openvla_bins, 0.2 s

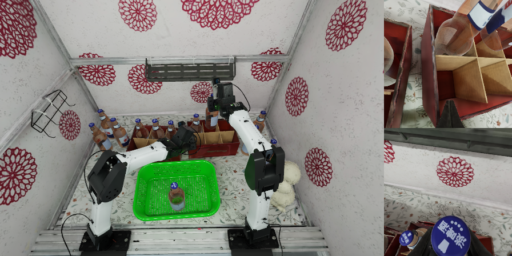R 107 -138 868, -20 -30 93, 97 -20 14, 38. L -5 76 908, 33 -5 94, 92 -22 -33, 0. Camera 865, -1 -67 -74

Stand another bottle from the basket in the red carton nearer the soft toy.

128 132 132 128 128 128 0 128 128 128 128 128 128 0
